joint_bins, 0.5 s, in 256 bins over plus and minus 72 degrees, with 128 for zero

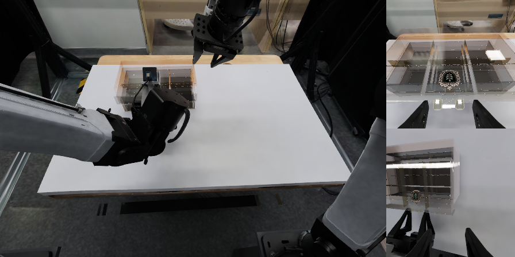R joints 24 111 107 -67 -8 26, 396 -112 191, 25 26 -94, 1 -96 -26, 44. L joints -56 113 56 18 -50 -31, 360 12 83, 92 2 -40, 2 -100 -2, 57. Camera 8 -51 460, 57 -6 -82, -6 -100 3

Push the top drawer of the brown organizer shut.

128 128 128 128 128 128 119 131 131 132 129 131 131 157
